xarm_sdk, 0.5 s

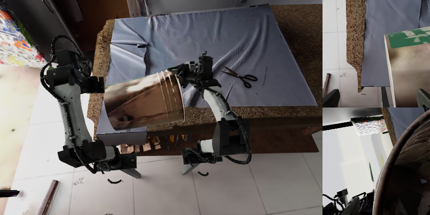R 357 -87 900, 51 81 -28, -28 -16 -95, 47. L 277 277 937, 46 1 -89, 0 -100 -1, 94. Camera -165 -7 1539, 47 -3 -88, -8 -100 -1
right.set_servo_cartesian([356.9, -86.6, 900.0, -106.6, 8.5, -34.4])
right.set_gripper_position(424)
left.set_servo_cartesian([277.0, 276.6, 937.3, -179.1, -27.2, -0.6])
left.set_gripper_position(850)

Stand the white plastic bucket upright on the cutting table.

right.set_servo_cartesian([361.4, -84.6, 897.5, -107.1, 7.8, -35.8])
right.set_gripper_position(19)
